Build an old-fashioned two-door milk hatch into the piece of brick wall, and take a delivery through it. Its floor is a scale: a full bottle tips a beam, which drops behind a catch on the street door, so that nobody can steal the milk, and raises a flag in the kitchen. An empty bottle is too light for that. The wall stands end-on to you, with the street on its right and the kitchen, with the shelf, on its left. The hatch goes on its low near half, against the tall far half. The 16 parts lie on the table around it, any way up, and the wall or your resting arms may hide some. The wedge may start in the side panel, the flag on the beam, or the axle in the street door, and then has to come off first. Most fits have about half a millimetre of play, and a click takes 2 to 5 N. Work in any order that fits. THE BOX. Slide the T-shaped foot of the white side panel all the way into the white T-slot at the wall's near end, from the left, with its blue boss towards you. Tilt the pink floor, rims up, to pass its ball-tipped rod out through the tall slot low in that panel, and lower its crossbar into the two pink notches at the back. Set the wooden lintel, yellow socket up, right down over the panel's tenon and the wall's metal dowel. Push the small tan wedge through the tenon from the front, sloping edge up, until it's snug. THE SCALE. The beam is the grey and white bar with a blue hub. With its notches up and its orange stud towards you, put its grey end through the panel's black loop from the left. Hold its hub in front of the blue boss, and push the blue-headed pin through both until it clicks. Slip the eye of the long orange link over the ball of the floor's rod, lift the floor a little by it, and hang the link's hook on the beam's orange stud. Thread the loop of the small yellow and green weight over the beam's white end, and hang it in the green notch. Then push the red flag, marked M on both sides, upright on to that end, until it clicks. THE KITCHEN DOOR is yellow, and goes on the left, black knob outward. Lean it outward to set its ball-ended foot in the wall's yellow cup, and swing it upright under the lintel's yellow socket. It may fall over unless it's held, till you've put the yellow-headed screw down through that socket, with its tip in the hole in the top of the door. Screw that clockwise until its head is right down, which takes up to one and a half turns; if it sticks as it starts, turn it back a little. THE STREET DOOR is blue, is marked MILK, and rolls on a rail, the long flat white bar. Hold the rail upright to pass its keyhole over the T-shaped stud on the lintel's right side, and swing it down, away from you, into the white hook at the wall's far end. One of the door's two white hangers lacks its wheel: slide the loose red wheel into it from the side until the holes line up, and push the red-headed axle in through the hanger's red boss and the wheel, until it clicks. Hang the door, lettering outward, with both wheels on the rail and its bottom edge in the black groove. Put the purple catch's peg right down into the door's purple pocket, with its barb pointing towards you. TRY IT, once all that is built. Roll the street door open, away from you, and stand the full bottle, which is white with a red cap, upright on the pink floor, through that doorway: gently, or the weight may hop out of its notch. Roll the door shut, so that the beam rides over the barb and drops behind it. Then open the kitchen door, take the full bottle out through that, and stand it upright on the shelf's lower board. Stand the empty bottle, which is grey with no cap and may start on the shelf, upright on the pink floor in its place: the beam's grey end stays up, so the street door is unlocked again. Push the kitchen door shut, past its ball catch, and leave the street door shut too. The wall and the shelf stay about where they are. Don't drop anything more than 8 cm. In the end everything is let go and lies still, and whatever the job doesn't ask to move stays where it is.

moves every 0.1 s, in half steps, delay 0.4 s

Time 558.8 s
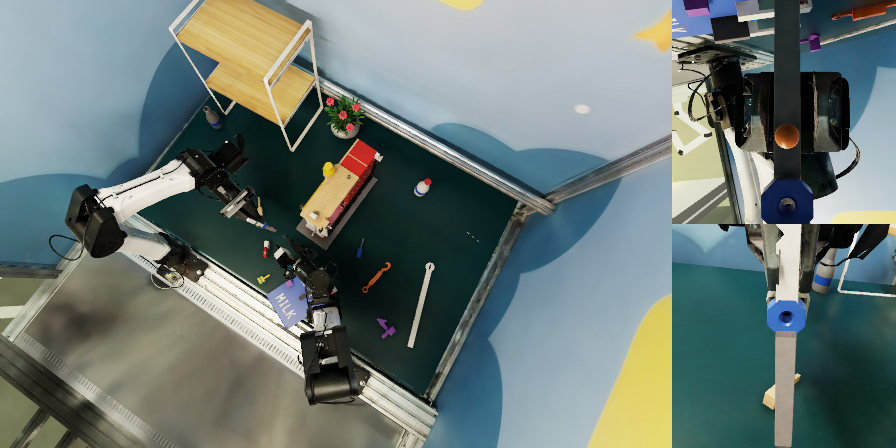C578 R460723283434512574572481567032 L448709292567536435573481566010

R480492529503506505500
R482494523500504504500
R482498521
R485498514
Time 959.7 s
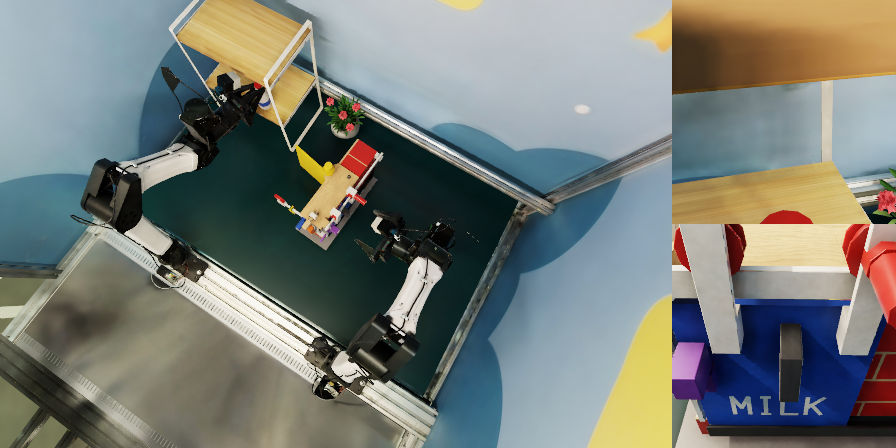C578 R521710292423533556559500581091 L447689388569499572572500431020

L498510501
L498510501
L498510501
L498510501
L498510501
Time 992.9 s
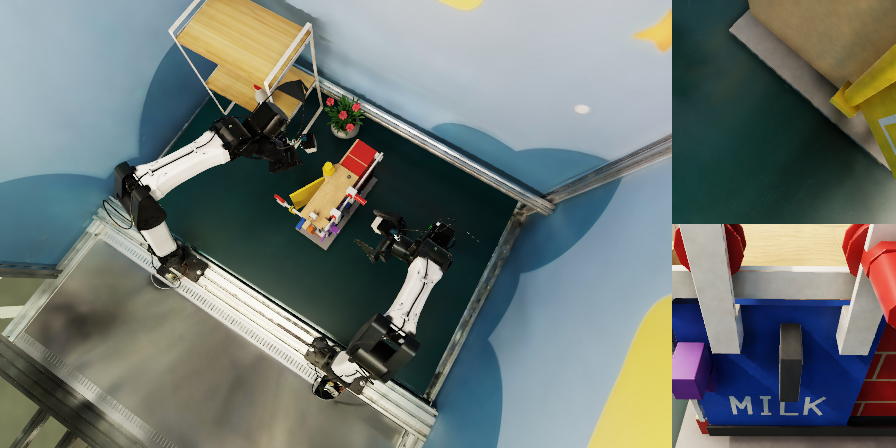C578 R521710292423533556559500581091 L473715341556583502509497400000

L494472412500548493500
L496474415498546494500
L494476435498536494500
L497474443498532494500
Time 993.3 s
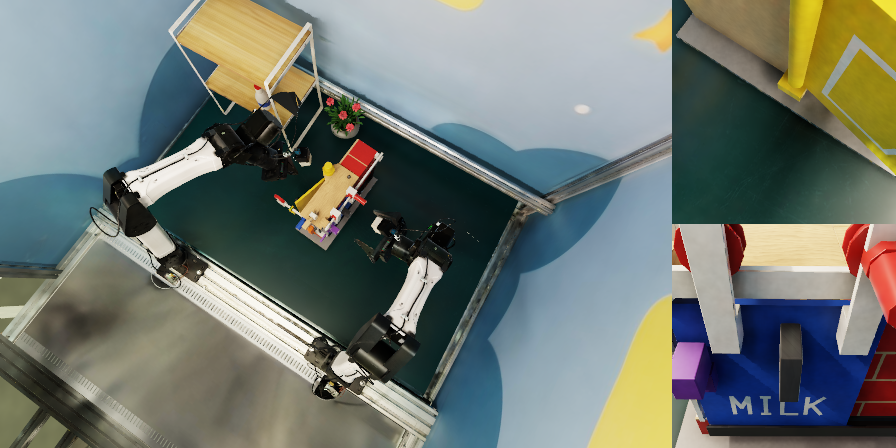C578 R521710292423533556559500581091 L471713332558582494493498400000

L501474450498528494500
L502474454498524494500
L506472458498522494500
L507472467498520494500
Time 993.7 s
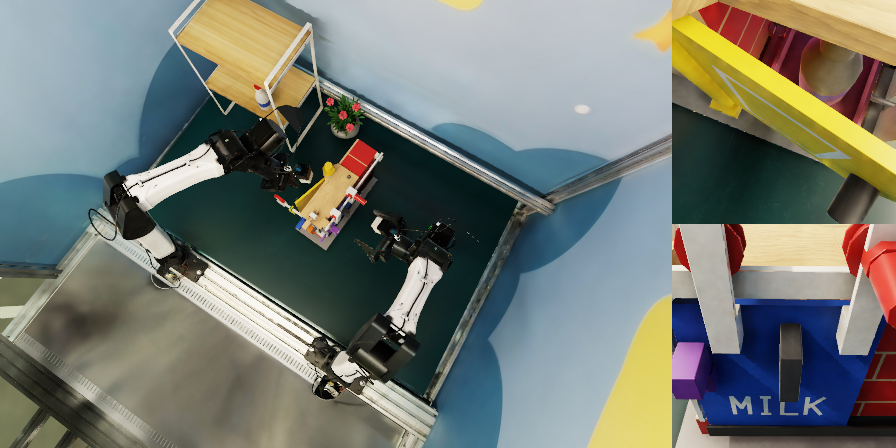C578 R521710292423533556559500581091 L473713323556581484476498403000

L508474471498518494500
L506480475497516495500
L506488475496514498500
L508490476494514499500
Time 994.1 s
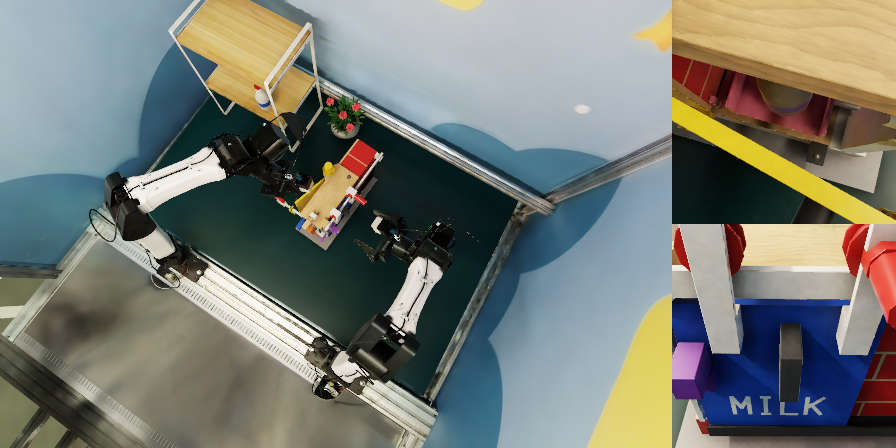C578 R521710292423533556559500581091 L474713317555581479465499406000

L510486475496516498500
L507484477496514498500
L502486480496510498500
L498486485494508499500
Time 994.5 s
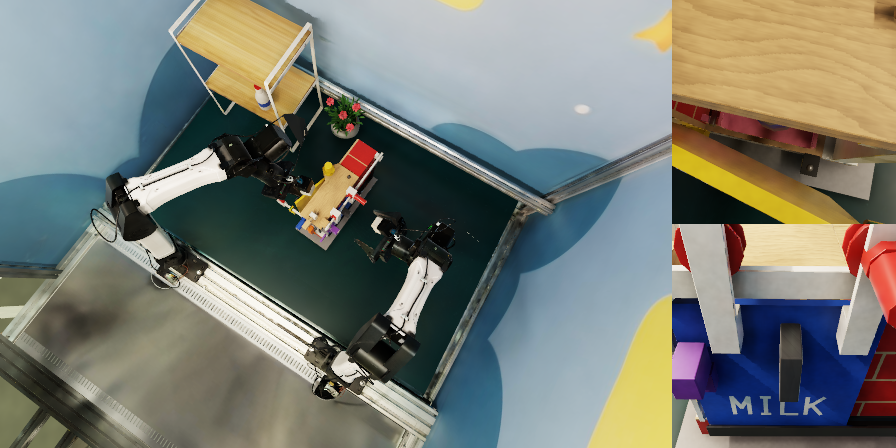C578 R521710292423533556559500581091 L475712316555580477461500408000

L497488488494506499500
L497488488494506499500
L497488488496506498500
L498488489496506498500
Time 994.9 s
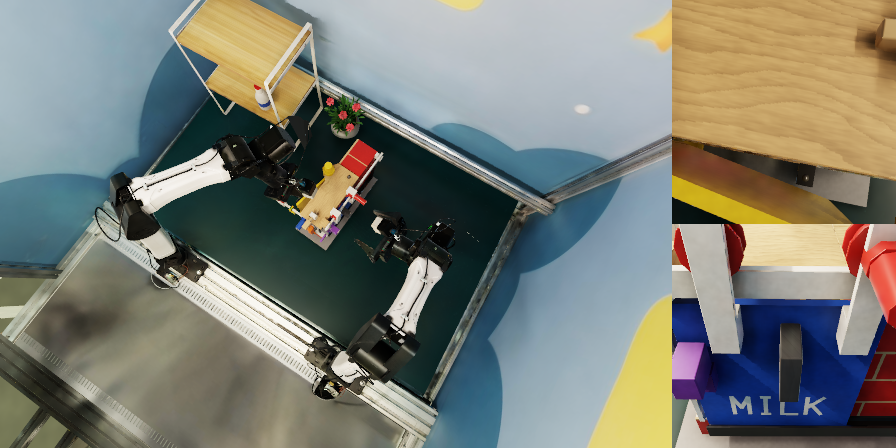C578 R521710292423533556559500581091 L477711314554580475458500409000

L497492492
L500494496
hold
hold
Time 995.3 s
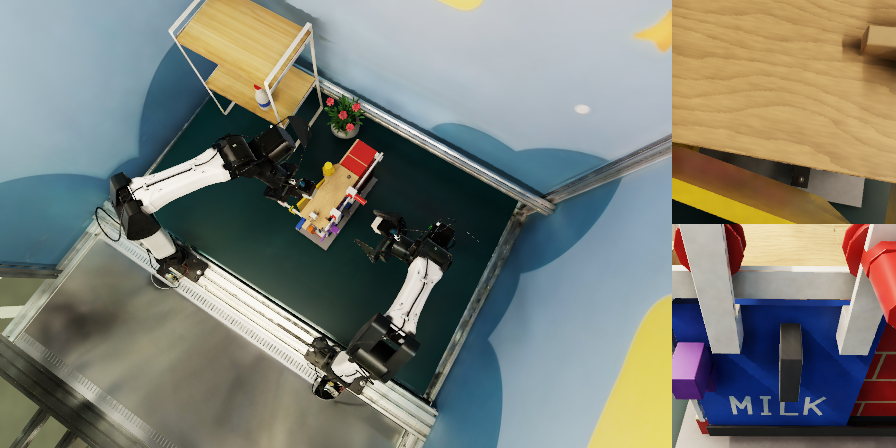C578 R521710292423533556559500581091 L477711313554580473457499410000

hold
hold
L503498498500502500500
L506500494500504500500
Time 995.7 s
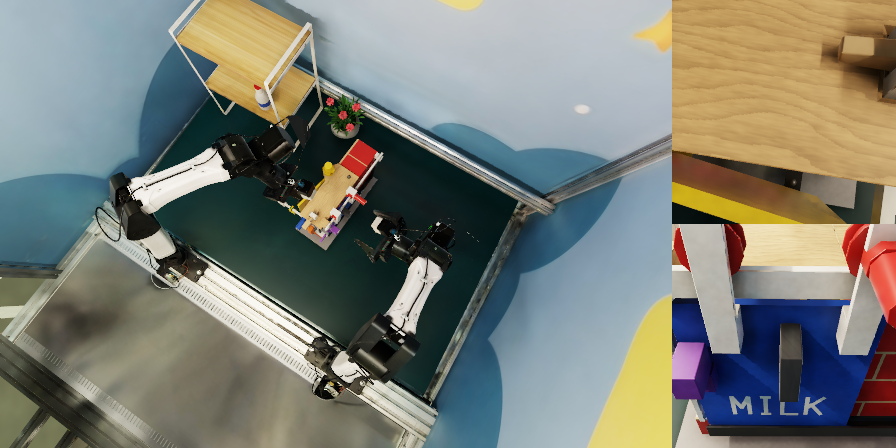C578 R521710292423533556559500581091 L477710312554579471455498411000

L508500490500506500500
L510504486501508502500
L512506485499508503500
L512506485498508501500
L510506486498506501500
L510506486500506500500
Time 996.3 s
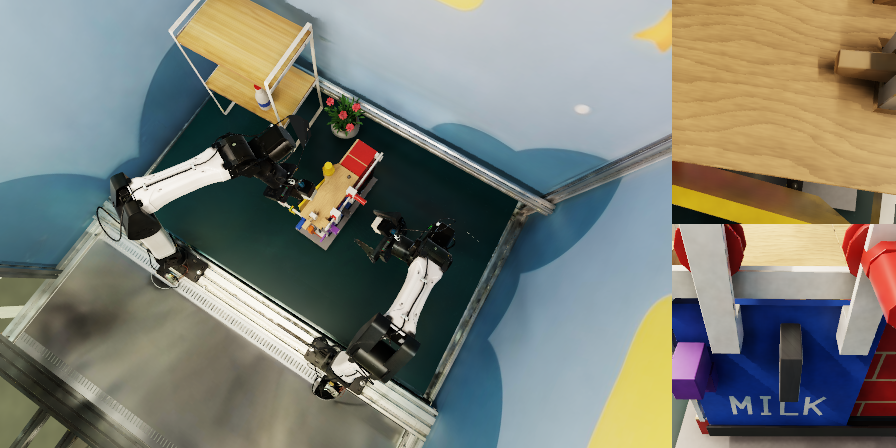C578 R521710292423533556559500581091 L478709312554579471453499411000

L508504490
L506504494
L503502498
L503504498
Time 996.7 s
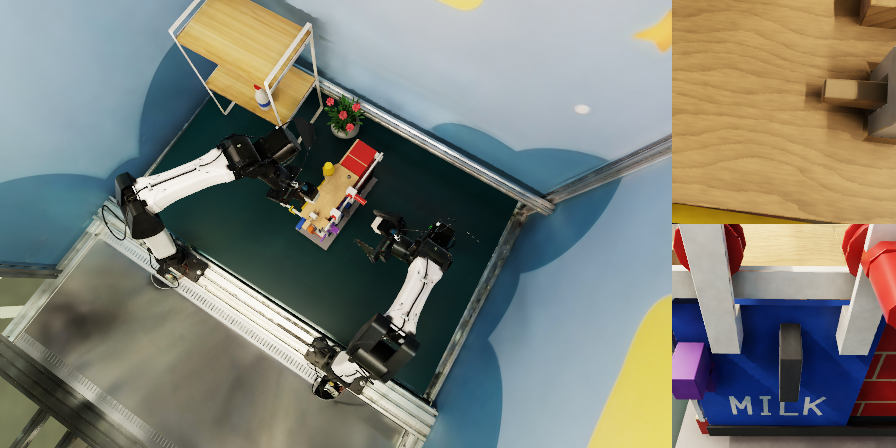C578 R521710292423533556559500581091 L479709310553579469451499413000

L503504498
L503504498
L503502498
L503502498
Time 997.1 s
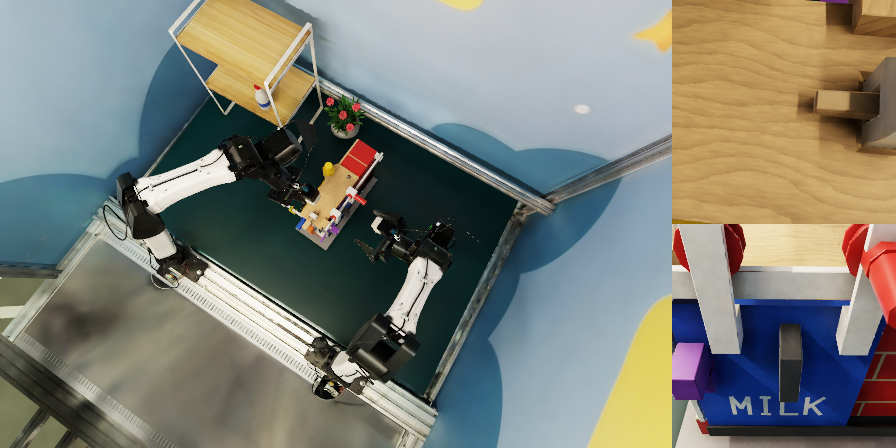C578 R521710292423533556559500581091 L480709310553579468449499414000

hold
hold
hold
L481490503497502502500
L459480507496504505500
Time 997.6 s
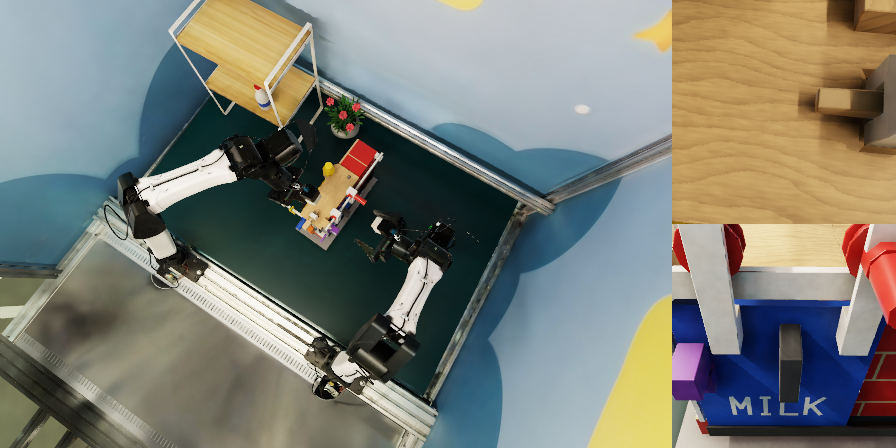C578 R521710292423533556559500581091 L480710310552579468449499414000

L440450524496502500514
L425424543494498494508
L429422564494488483533
L439428560494482475526
L455444533495486477517
L462462522494488480531
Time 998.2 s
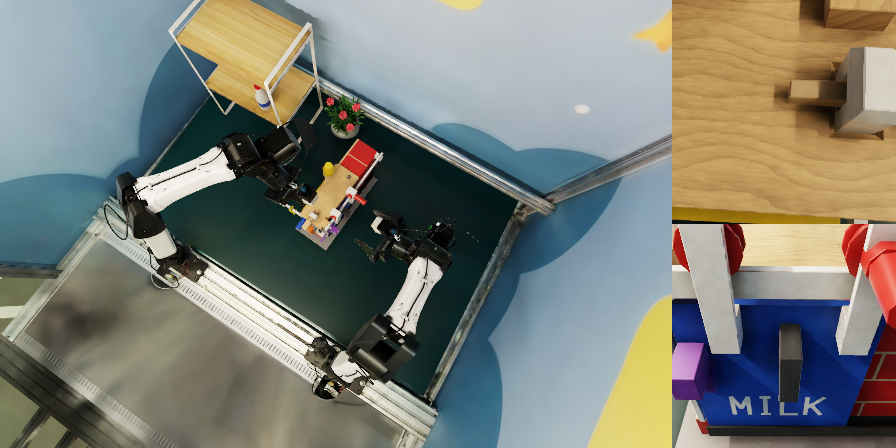C578 R521710292423533556559500581091 L478708309551579466446497416002

L465476520494488483531
L465482523492486484517
L467480526494486487500
L472476520497488488527
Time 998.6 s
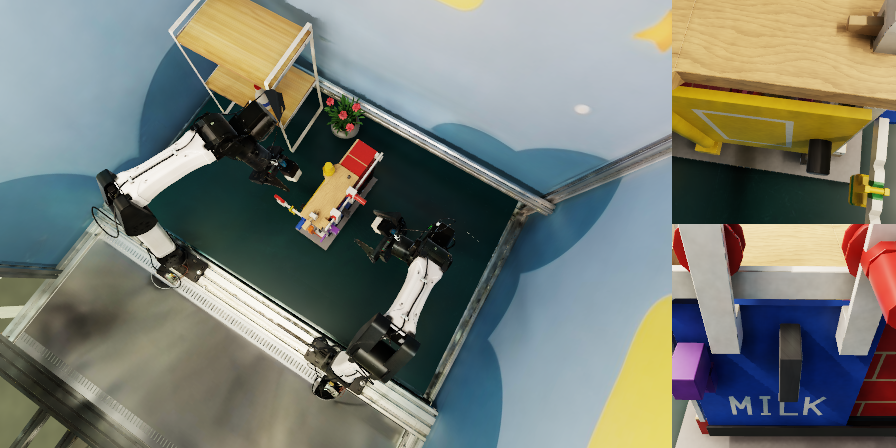C578 R521710292423533556559500581091 L470700320561573468454499411042

L473476513498488489527
L469482510496488490515
L466482514496486493500
L469482518496486493500
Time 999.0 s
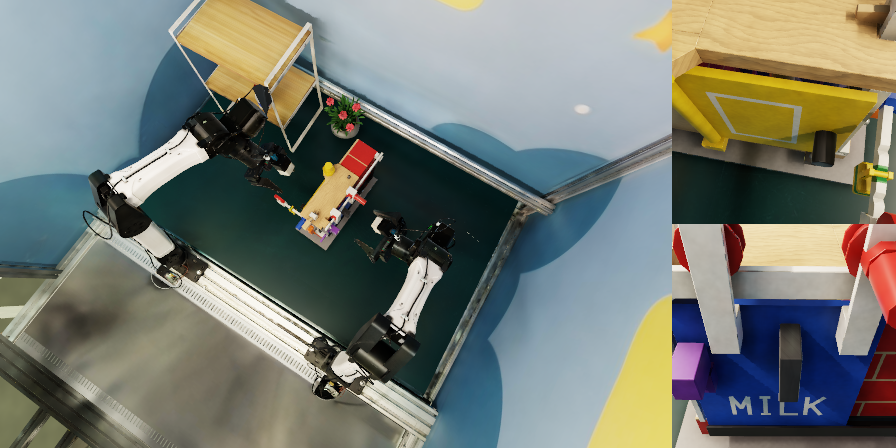C578 R521710292423533556559500581091 L467700323566568468457499410071

L469482515496488493500
L473482510497490495500
L477482505498492497500
L481482503500492496500
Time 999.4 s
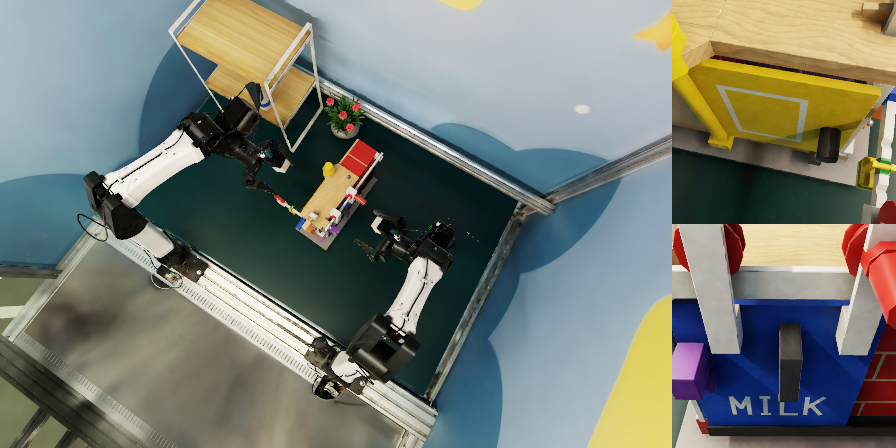C578 R521710292423533556559500581091 L465700324569565469459499409091

L479482501501492497500
L479482501499492498500
L481482503499492498500
L483486504499494498500
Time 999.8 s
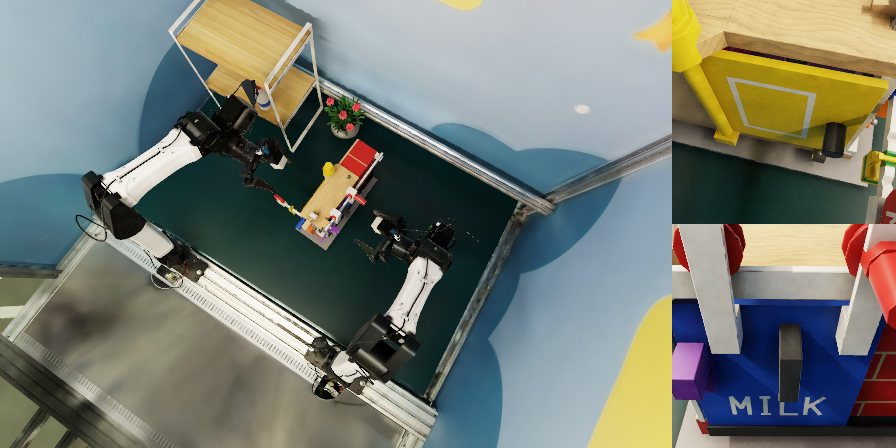C578 R521710292423533556559500581091 L464700325570564469461498408091

L488494500
L494502499
L499506498
L499504498
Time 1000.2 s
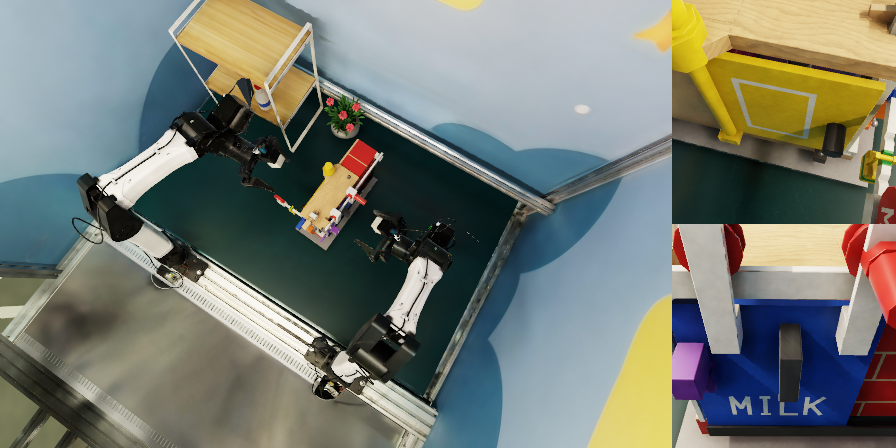C578 R521710292423533556559500581091 L463698326572563470463499407091

hold
hold
hold
hold
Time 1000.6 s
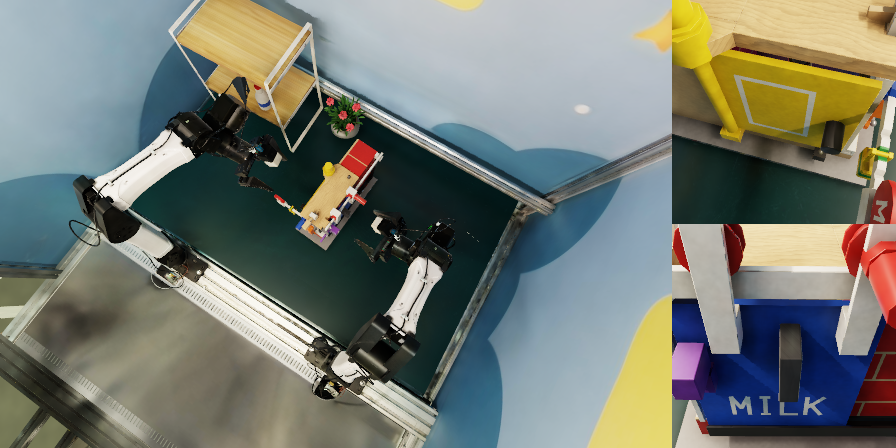C578 R521710292423533556559500581091 L462697326572563472464499407091

hold
hold
hold
hold
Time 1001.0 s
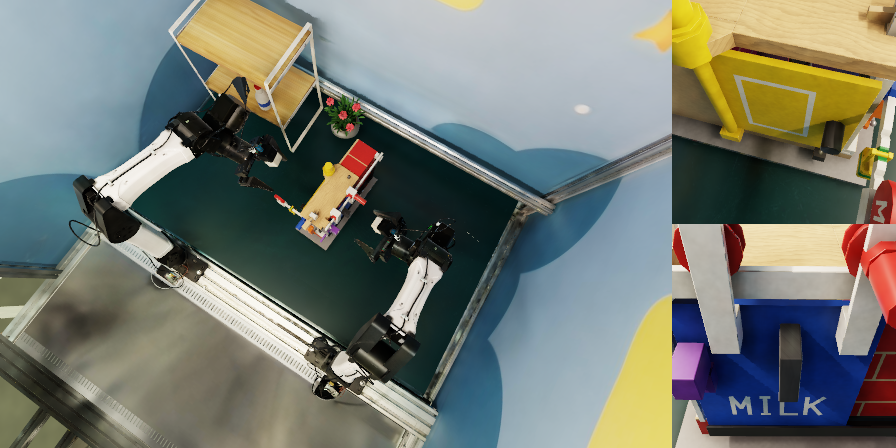C578 R521710292423533556559500581091 L462697326572563471464499407091

hold
hold
hold
hold
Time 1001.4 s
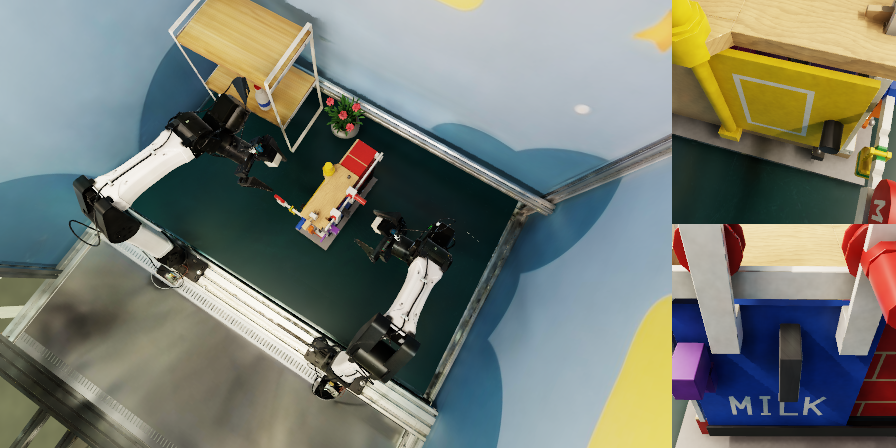C578 R521710292423533556559500581091 L462697326572563471464498407091

done
